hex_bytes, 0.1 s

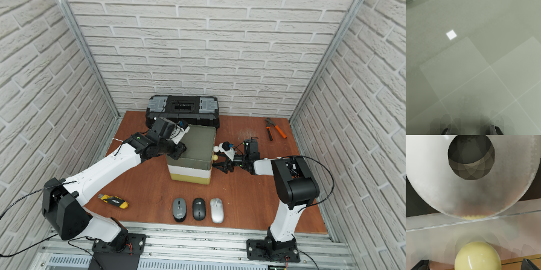R 76 764 482, -91 34 26, 29 6 96, 65. L -86 636 462, 40 75 52, 79 0 -61, 31. Camera 859, 1 77 64, 100 -1 0

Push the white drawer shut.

81A8037418167F980E4327F8804807800800800AC1
